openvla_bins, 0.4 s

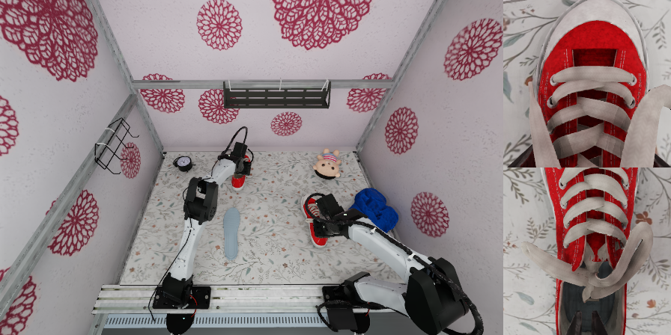R 284 254 851, 0 37 93, 100 -4 2, 9. L -59 7 1109, 8 11 99, 99 13 -9, 73. Camera 890, 0 -64 -77

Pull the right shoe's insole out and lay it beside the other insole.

128 138 140 127 128 128 23 128 128 128 128 128 128 90
